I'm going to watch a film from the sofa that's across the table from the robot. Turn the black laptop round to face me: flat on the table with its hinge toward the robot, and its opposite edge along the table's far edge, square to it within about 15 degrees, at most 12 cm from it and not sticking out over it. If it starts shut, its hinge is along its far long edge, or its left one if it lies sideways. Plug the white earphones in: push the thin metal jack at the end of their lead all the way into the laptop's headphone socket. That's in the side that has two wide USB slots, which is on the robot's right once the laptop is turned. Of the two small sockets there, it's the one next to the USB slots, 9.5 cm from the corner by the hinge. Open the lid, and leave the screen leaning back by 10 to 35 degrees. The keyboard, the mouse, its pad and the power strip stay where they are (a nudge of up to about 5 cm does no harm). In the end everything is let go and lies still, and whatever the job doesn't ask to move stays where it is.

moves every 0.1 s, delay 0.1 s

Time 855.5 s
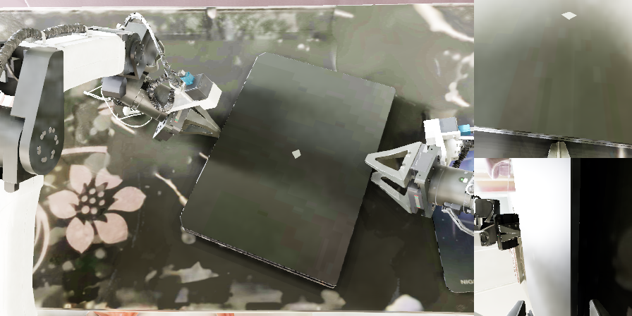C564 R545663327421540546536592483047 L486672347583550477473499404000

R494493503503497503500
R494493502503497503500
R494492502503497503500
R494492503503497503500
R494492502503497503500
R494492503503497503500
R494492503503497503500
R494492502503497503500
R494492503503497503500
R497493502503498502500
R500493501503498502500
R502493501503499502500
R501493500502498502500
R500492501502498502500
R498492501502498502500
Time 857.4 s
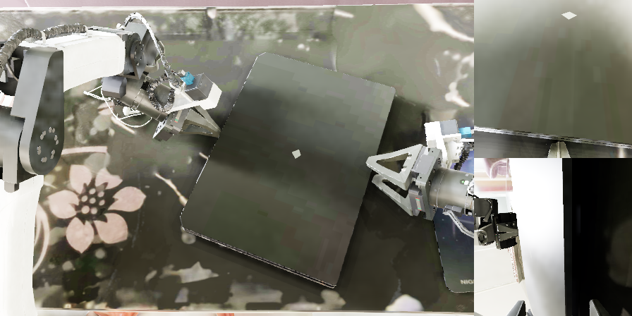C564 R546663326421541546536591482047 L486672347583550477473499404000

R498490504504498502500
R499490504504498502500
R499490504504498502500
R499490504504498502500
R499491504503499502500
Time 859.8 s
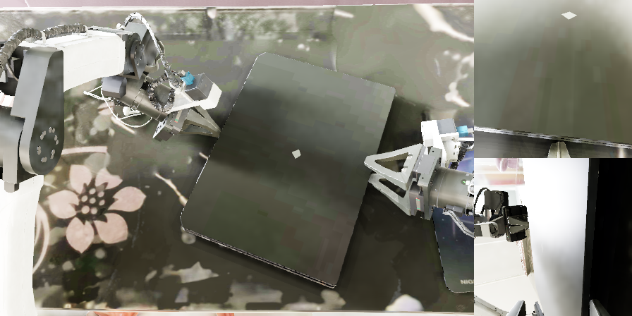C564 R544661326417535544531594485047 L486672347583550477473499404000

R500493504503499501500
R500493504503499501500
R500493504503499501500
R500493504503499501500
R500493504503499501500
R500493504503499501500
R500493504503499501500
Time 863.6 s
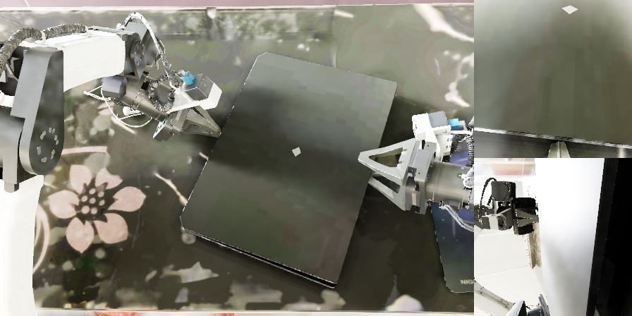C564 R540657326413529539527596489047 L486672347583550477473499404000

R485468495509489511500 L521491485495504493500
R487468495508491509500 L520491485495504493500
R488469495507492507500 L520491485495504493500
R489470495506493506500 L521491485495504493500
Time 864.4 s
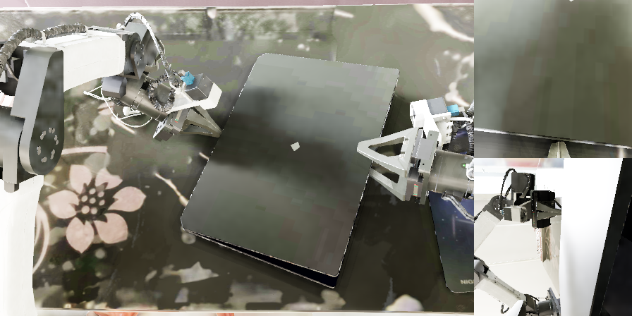C564 R538648326410525536524597494047 L486672347583550477473499404000

R492477496500497503500 L518492487496503494500
R493479496499498503500 L518493487496503494500
R494479497499498503500 L517493487496503494500
R497487497497500501500 L515494489496503494500
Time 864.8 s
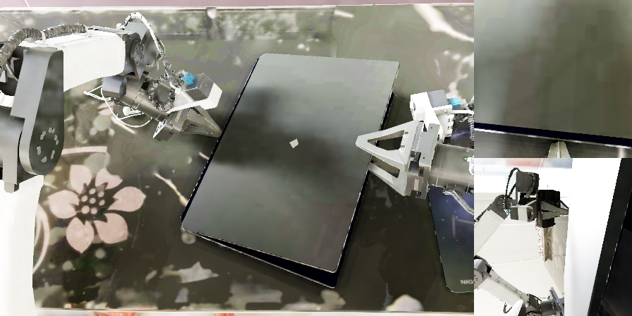C564 R537645326410526536525597494047 L486672347583551477473499404000

R500495498496502500500 L514494490497502495500
R505502500496504498500 L510496493498502496500
R509506502496505496500 L507497495498501497500
R511509503496506495500 L504498497499500498500
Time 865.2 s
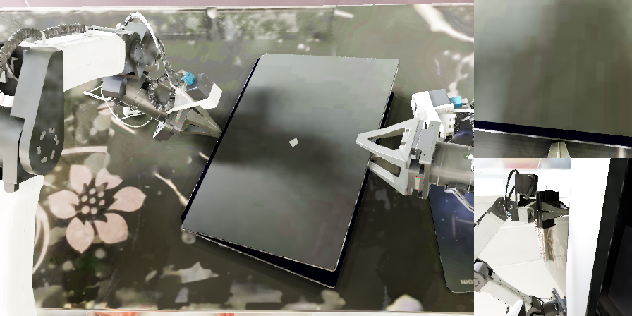C564 R537644326411527537526596491047 L486672347583551477473499404000

R513512503495507494500 L502500499
R512512503496507493500 L502500499
R512514503495507493500 L502500499500500498500
R512516503495507492500
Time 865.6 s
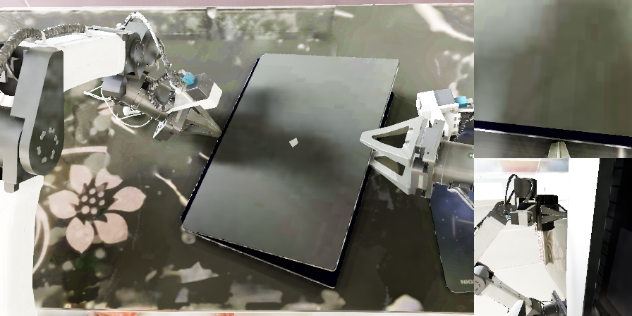C564 R539644327412528539527596490047 L486672347583551477473499404000

R514518503495508492500 L501500500
R512518502495507493500
R512519501495506493500
R511521501495506493500
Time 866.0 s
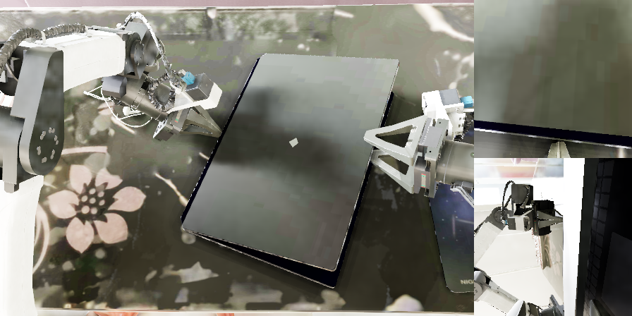C564 R540645327414530541528595488047 L486672347583551477473499404000

R510520500495506494500
R509520500495505494500
R508519499495505495500
R508519499495504495500
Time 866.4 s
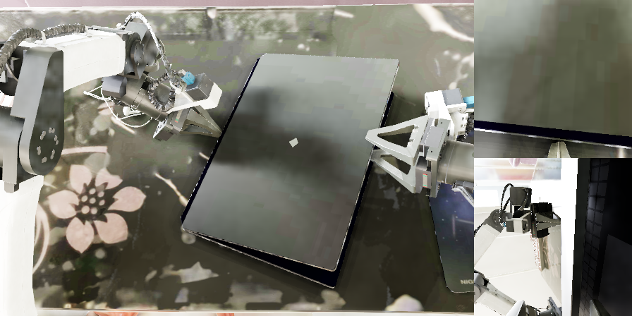C564 R541645328415531542529595488047 L486672347583551477473499404000

R507519499495504495500
R507519499495504495500
R507519499495504495500
R507519499495504495500
R507519499495504495500
R507519499494504495500
R507519499494504495500
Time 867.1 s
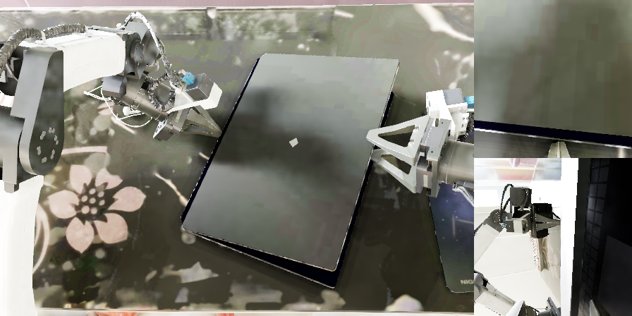C564 R542645328415532543530595489047 L486672347583551477473499404000

R505518498494504496500
R504516497494504497500
R504516497494503497500
R504516497494503497500
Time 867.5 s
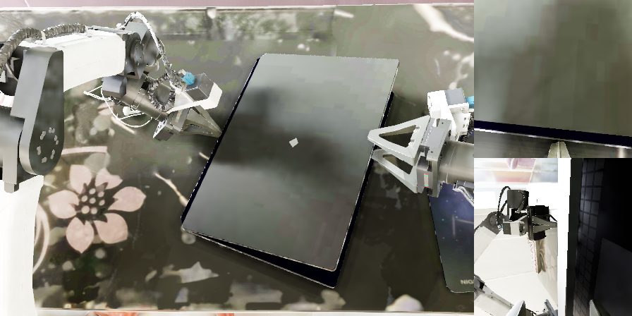C564 R542646328416533543531594489047 L486672347583551477473499404000

R504516497494503497500
R504515497494503498500
R504515497494503498500
R503515497494503498500
R503515497494503498500
R503515497494503498500
R503515497494503498500
R503515497494503498500
R503514496495503498500
R502512496495502499500
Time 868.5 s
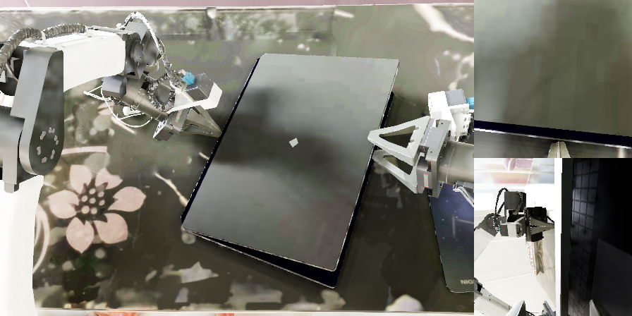C564 R543648328417535544532594486047 L486672347583551477473499404000

R501507497497501499500
R501504499
R501503499
R501503498
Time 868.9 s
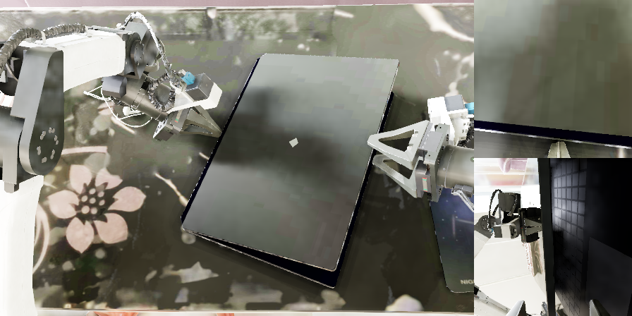C564 R543649328418536544533593485047 L486672347583551477473499404000

R501503498
R500503498
R500503498
R500503498
R500503498
R500503498
R500503498
R500502498
R500502498
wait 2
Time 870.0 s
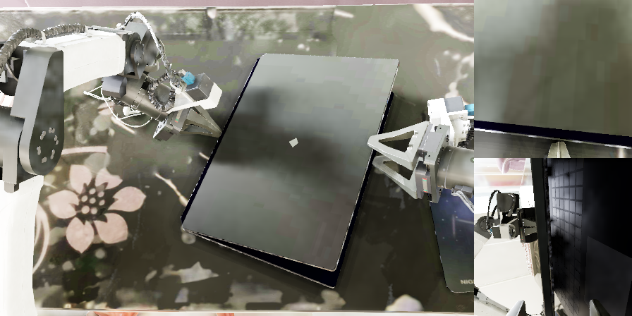C564 R543650328418537544533593484047 L486672347583551477473499404000

hold
R493502499501503500494 L493492504501496501500
R486503500503506500494 L485484508502492503500
R481501502505508499491 L475477514503486507514
R479491509511509499493 L464471521504481512507
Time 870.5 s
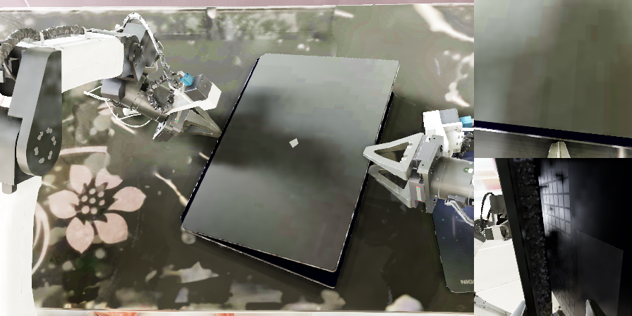C564 R539655324419539544532592478039 L485672346583551479476499403003

R481485516514511498490 L456466531505477514506
R482484518514513499494 L450465540506474515500
R489482518513511499475 L445470543505471515507
R497480518512509500478 L444476540503470515506
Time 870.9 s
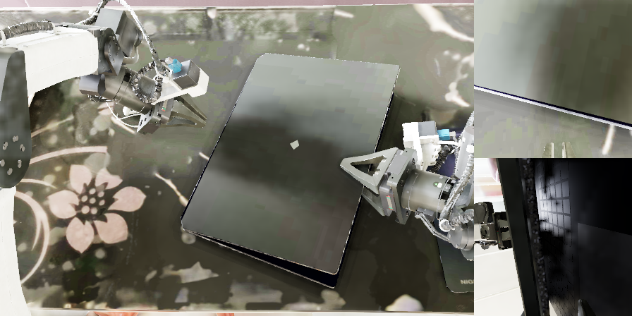C564 R532657324423539551533592479020 L476665352580560495494499400010

R502480517511507501480 L444480538502470514508
R502482514508506501488 L444479539502469513505
R501479516506506501492 L442479540502469512508
R501477517507506499494 L441479540502468512505
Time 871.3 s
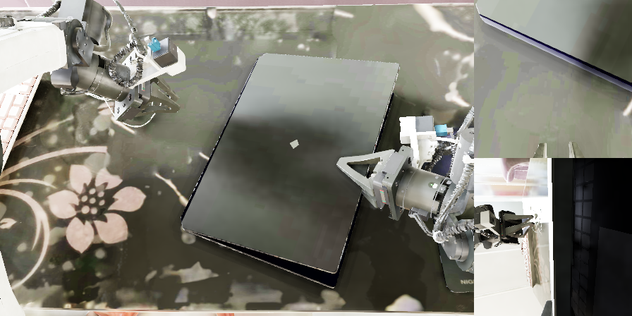C564 R532653324422534552532594487007 L464663359572569510517496402020

R498469519508505496494 L439480540502468511508
R496463520508505494494 L439479540502468511505
R492455522506505490494 L438479540503467510500
R488450523504504486494 L436478542504467509500
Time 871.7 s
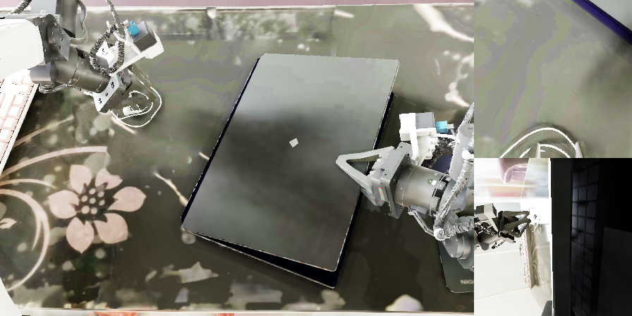C564 R531651325424538552536592485006 L453665365562575522541493409027

R482444526503504482494 L435477543505466509500
R478441528502504480494 L433478544505466508500
R474443528501505478494 L432480544506466508500
R474447528501505477495 L432483544506466507500
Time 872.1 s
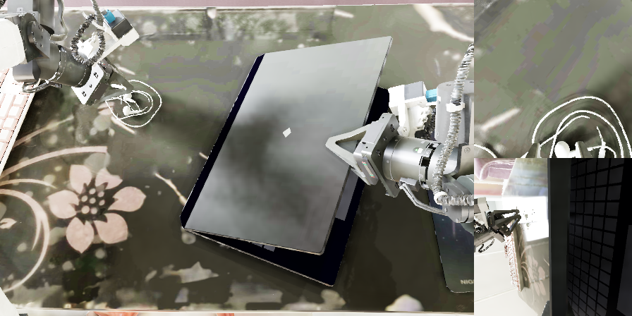C564 R525640328434558548555581479006 L440666372551579534563493422027

R471451529501505477494 L434491540506469506500
R469455530501505478494 L436498537505471506500
R468461530501505478494 L445504531505477505500
R467465530500505478494 L452507526504482504500
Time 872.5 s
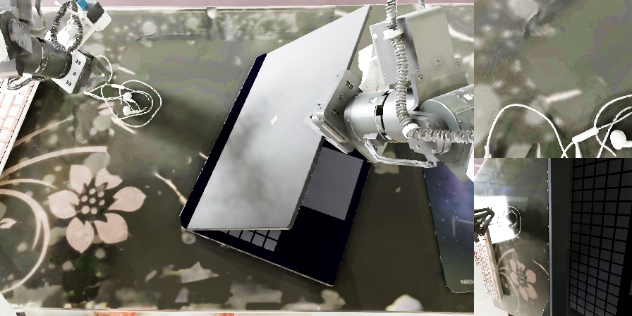C564 R516630331453578540575560472006 L429668377541581543578494437027

R467470530501504479494 L461500523505487504500
R468475529501504481494 L466493521506489504500
R477482526504504488494 L469487520507491505500
R479485524504503490494 L470485520507491505500
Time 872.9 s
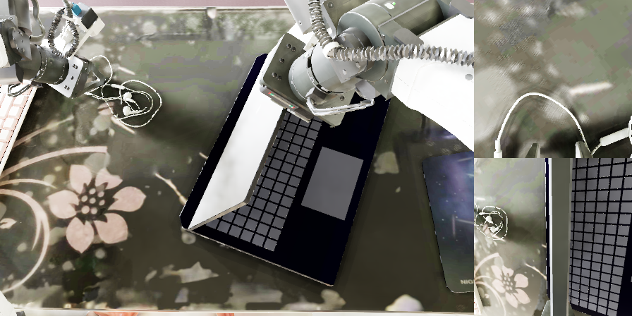C564 R506625335472590533586538467006 L427672378539581543580492440027

R479488523505502491495 L470485520507491505500
R479489524504503490494 L470485519507491505500
R482491523505502491494 L470485519507491505500
R484492522505502493494 L470485519507491505500
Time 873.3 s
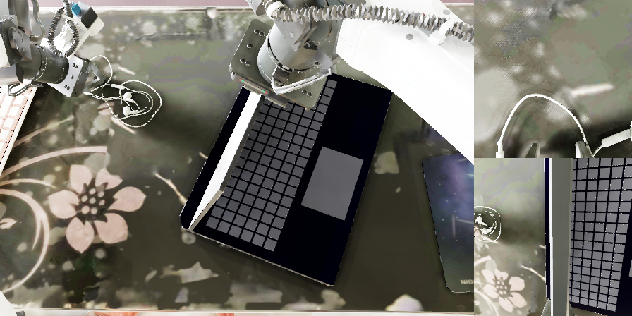C564 R502623336483594529590527466006 L427671378539581543580493441027

R485493521506502494494 L470485519507492505500
R486494520506502495494 L470486518507492504500
R488495519507501497494 L470486518506492504500
R491496518507501497494 L471486518506492505500
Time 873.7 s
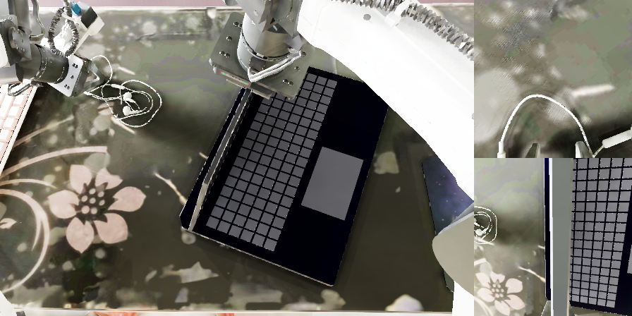C564 R499622337489596527592521465006 L427671379539581543580493441027

R492497517507501497494 L471486518506492504500
R496498516506502496494 L471487517506492504500
R500499514506502496494 L471487517506492504500
R500499514506502496494 L471487517506492504500
